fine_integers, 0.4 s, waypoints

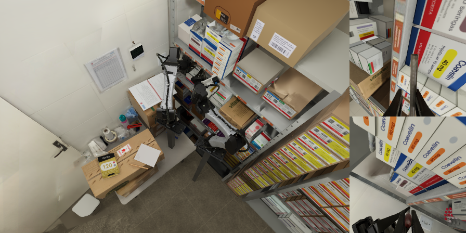R 225 86 455, 94 33 11, 26 -46 -85, 10. L 260 156 427, 78 -41 -48, 54 4 84, 19. Camera -493 -194 1407, 37 24 -90, 55 -84 0
22500,8577,45527,-15455,5494,-14225,986,25982,15627,42700,16235,13431,4854,1927

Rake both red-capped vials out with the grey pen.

22564,8459,45244,-15591,5549,-14295,0,26004,15575,42683,16238,13385,4876,666
